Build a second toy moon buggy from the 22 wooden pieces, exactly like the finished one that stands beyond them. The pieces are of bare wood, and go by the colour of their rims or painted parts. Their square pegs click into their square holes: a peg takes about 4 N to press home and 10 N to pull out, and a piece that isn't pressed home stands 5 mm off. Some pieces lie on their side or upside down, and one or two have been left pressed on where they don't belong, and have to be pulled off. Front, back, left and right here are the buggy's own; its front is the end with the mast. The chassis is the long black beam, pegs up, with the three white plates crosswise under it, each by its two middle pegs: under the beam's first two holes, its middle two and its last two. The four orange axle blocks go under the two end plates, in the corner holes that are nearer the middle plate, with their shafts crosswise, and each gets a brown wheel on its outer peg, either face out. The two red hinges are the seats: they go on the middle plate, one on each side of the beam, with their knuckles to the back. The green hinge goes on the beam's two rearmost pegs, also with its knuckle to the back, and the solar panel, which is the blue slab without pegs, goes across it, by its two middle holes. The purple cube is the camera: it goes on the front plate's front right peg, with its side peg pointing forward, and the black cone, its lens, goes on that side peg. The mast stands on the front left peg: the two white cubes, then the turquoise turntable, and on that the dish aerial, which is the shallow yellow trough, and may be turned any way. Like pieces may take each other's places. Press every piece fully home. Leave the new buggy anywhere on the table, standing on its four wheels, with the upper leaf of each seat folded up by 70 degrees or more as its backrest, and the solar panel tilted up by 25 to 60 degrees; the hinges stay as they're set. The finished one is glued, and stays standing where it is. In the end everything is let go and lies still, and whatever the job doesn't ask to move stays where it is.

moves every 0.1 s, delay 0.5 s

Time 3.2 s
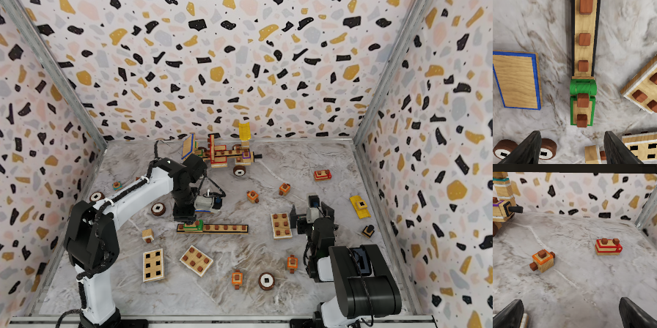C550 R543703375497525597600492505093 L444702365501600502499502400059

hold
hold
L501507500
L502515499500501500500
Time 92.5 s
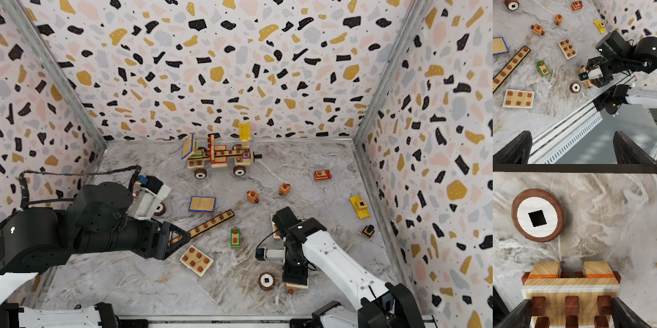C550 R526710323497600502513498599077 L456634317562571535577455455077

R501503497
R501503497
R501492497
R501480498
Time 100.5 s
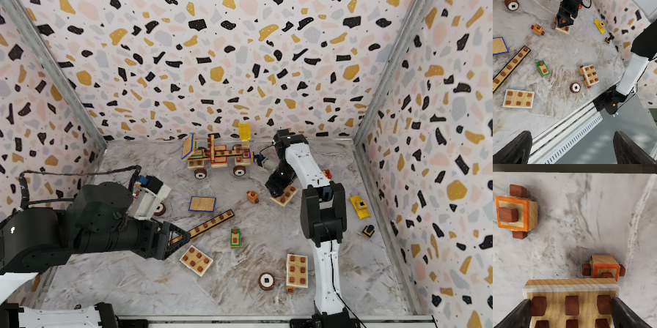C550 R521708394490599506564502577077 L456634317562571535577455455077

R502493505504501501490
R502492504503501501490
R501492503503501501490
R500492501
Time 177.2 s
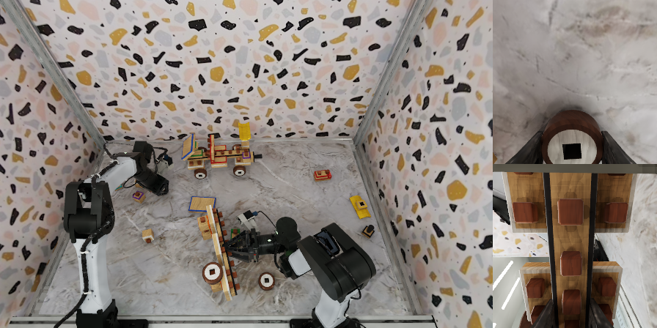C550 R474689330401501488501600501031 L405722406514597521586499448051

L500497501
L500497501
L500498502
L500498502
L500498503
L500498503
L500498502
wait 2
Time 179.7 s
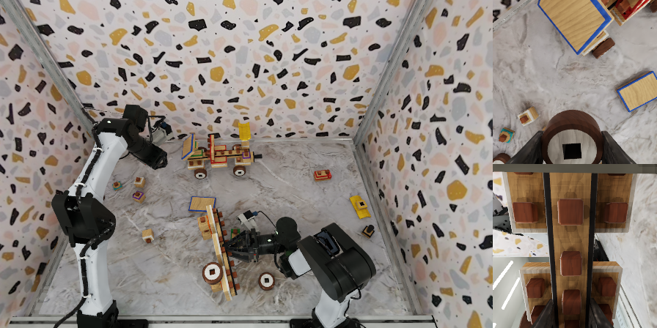C550 R474689330401501488501600501031 L422675402519593531580504440051

L535489433495505504490
L525493440495503504490
L518496446496502504490
L510501455496501504490
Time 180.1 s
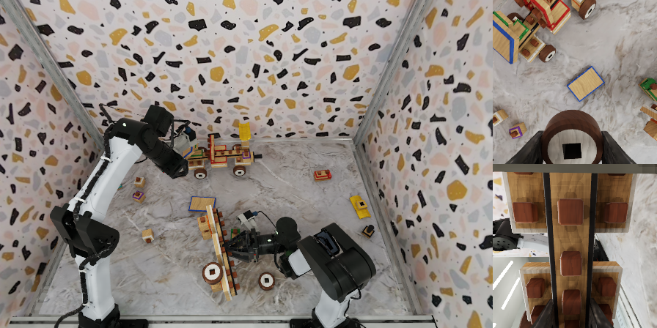C550 R474689330401501488501600501031 L444665381524594526571501430051

L506503462497500504490
L501506472498499504490
L499508479498499504490
L498520488499498504490
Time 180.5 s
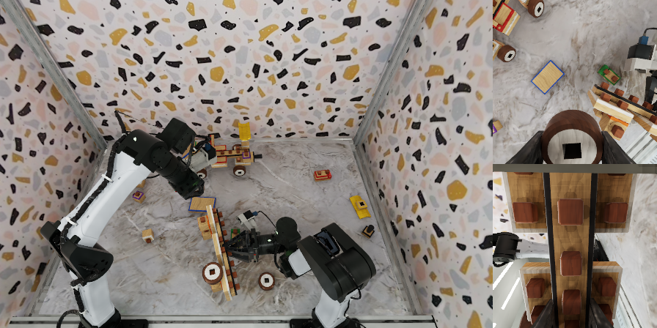C550 R474689330401501488501600501031 L457660360526594520563499422051

L497531495499498503490
L497533500500497503490
L500528506502497501490
L502515508504497499490
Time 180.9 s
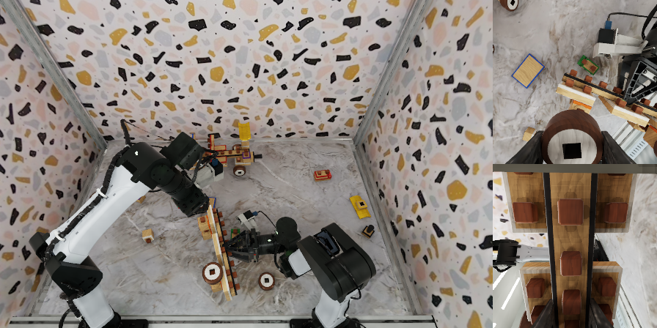C550 R474689330401501488501600501031 L460659348525595517560498420051

L501507508504498499490
L501502507503498500490
L499502505502498500490
L498503504
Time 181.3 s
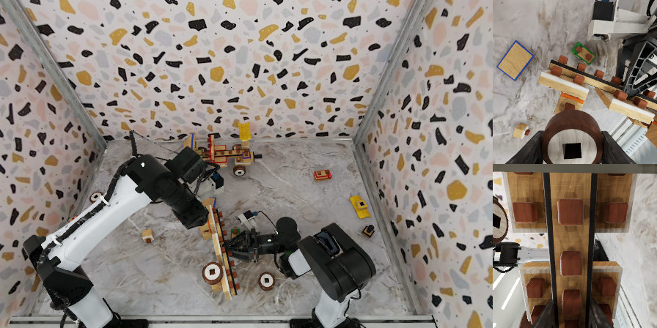C550 R474689330401501488501600501031 L459668345522597513560497420051

L498503504
L498503503
L497503501
L498502501
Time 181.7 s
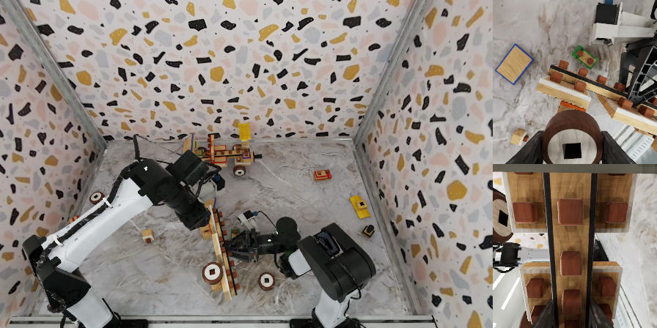C550 R474689330401501488501600501031 L460669346524596515560498420051

L498502500
hold
hold
hold
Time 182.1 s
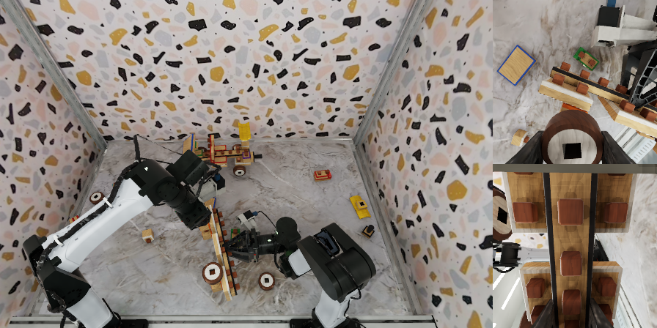C550 R474689330401501488501600501031 L460670347523596516561499421051

hold
L500502501
L499505503
L499504502
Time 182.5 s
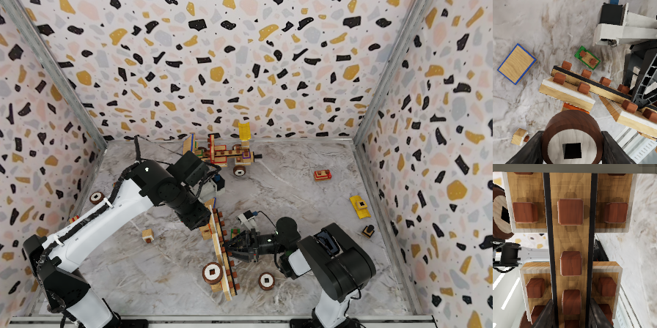C550 R474689330401501488501600501031 L459670346523596516561499421051

L499503502
L499500502
L499500502
L499500502
L499500502
hold
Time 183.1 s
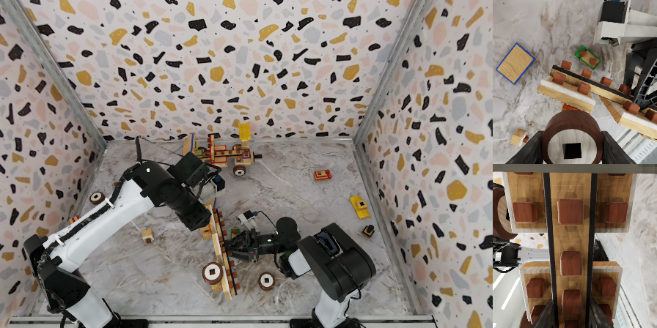C550 R474689330401501488501600501031 L459671346522596516561499421051

hold
hold
hold
hold
L501500499
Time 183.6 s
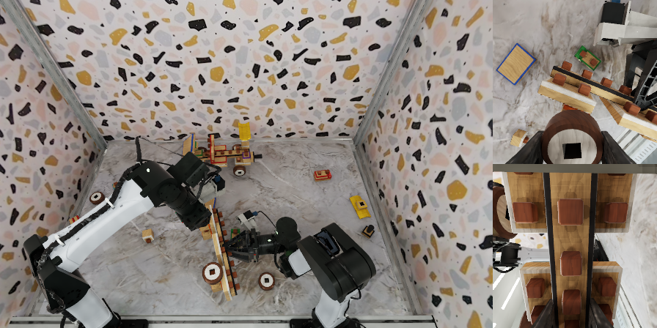C550 R474689330401501488501600501031 L459671347523596516562499421051

L502499498
L502499498
L502499498
L502499498
L502499498
L501499498
hold
hold
hold
L501500499
L501500499499500501490
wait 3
L501502500
L501502500
L501503501
L501503501
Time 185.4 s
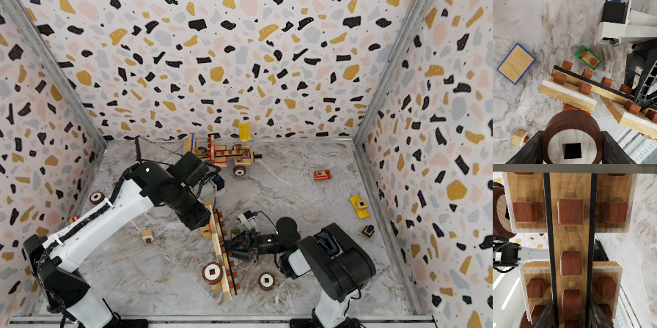C550 R474689330401501488501600501031 L459671347523596516561499421051

L501503501
L500503501
hold
hold
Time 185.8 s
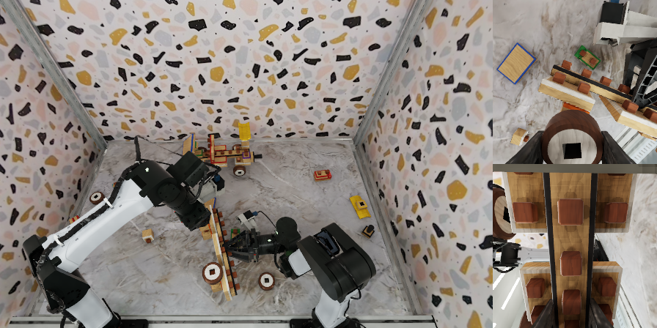C550 R474689330401501488501600501031 L459671346523596516561499421051

hold
L501508502498500502490
L503516503496500504490
L502515503496500503490
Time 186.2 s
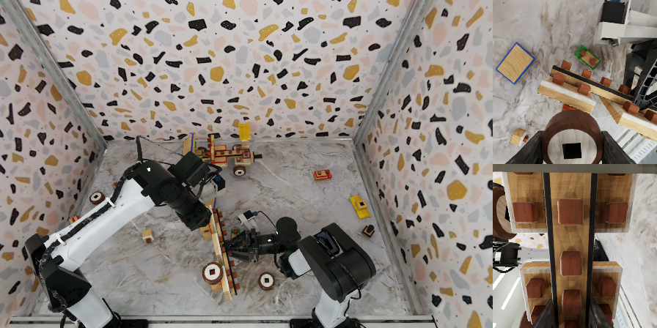C550 R474689330401501488501600501031 L460671347522596516561499421051

L501510501497500502490
R499496500 L500506499
R499496500503500502490 L500505499
R499491501506500503490 L498507497
R499487501510500505490 L496510495497500502490
R499481502514500507490 L493513492496500503490
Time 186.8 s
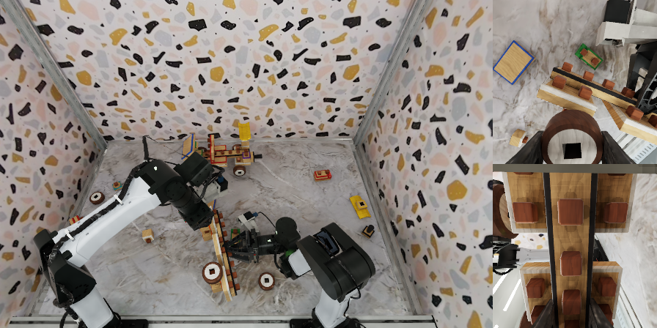C550 R474690330401502489502600498031 L460674348519597514562499421051

R499475502519500509490 L491517490495500504490
R499471501522500510490 L489519488495500505490
R499466501525500511490 L488519486494500505490
R499466501525500511490 L489518487494500506490
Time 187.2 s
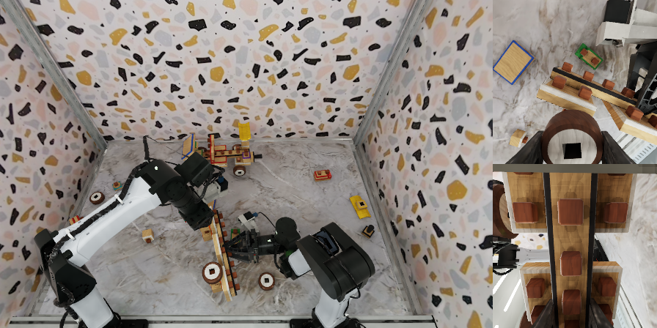C550 R474690330401502489502600498031 L460674348519597514562499421051

R499466502525500511490 L490518488493500506490
R500475502518500508490 L493512492495500504490
R500483502512500505490 L497507495497500502490
R500489501507500504490 L499501497499500500490
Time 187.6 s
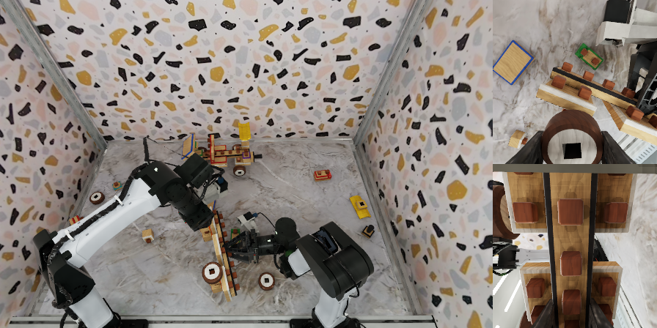C550 R474691330401502489502600497031 L460675347520597514562499421051

R500494501503500502490 L500496499500500499490
R500494501504500502490 L500497498
R500494501504500502490 L499498498
R500495501503500502490 L499499497
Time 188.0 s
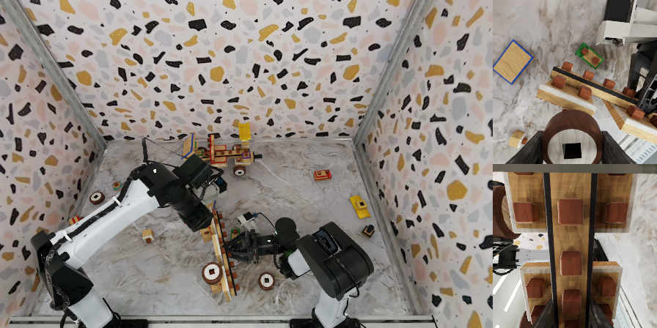C550 R474691330401502488502600497031 L460675347520597515562499421051

R500495501503500501490 L499500497
R500495501503500501490 L499500497
R500495501503500501490 L499500497
R500495501503500501490 L499500497
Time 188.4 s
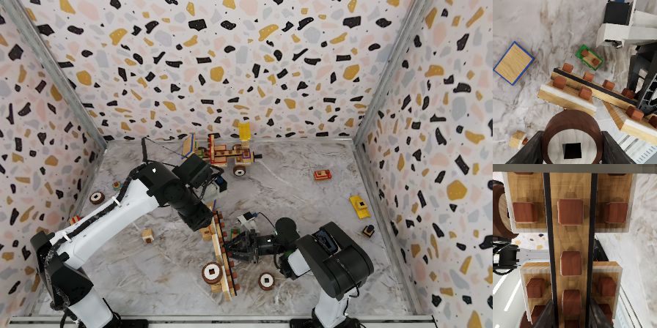C550 R474690330401501489502600498031 L460674347521597515562499421051

R500495501503500501490 L499500497
R500495501503500501490 L499500497
R500495501 L499500498
R500495501 L499500498
R500495501 L499500498
R500496501 L499500498
R500496500 L499501498
R500497500 L499502499
R500497500 L499502499
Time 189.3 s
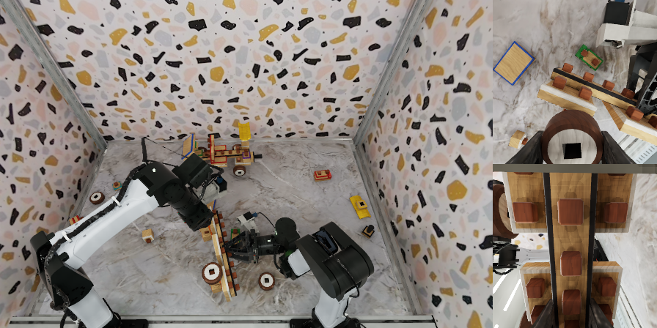C550 R474690330401502489502600498031 L460674347521597515562499421051

R500497500 L499502499
R500498500 L499502499
R500497500 L499502499
R500498500 L499502499
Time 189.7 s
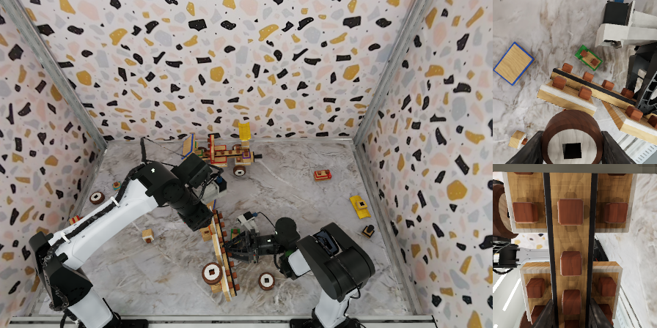C550 R474690329401502488502600499031 L460674347522597515562498421051

R499498500 L499502499
R499498500 L499502499
R500498501 L499502499
R500498501 L499502499
R500498501 L499502499
R499498500 L499496499500500500490
R500498501 L498490499501500499490
R500498501 L498481499
R500498501 L499472500
L499475501
R500505501496501499490 L500485503
R501512500492501497490 L501495504
R501513499492500496490 L502497505
R500513500492500496490 L503496505
R500513499493500496490 L504496506
R500512500493500497490 L504495506503500499490
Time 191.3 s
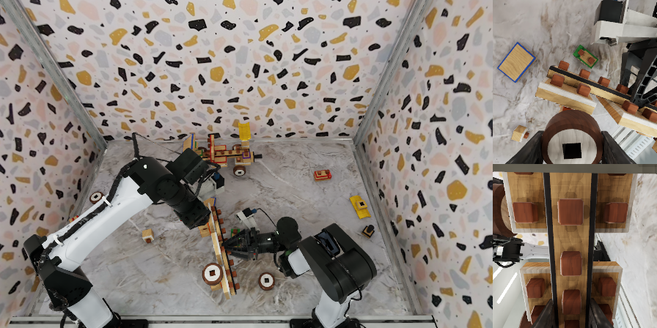C550 R474686330401498487497600507031 L459668345522596515561498421051

R501511500494501497490 L504494506504500498490
R501509500495501497490 L503493505504500498490
R501506499496500498490 L502494505504500498490
R501505498497500499490 L502494505503500498490
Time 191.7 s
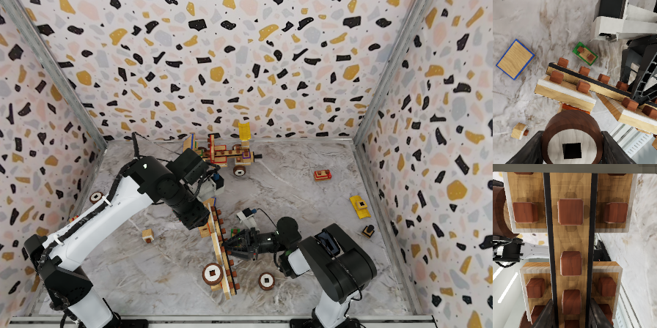C550 R474686330401499487498600506031 L459668345521597513562497421051

R501503498 L502496504503500498490
R501502498 L502496502
L501498501
hold
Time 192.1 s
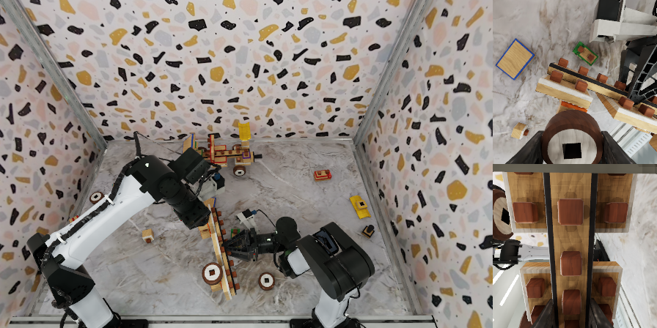C550 R474688330401500487500600502031 L459668346521597514562498421051

L499499499
L499499498
L498499498
L498500498
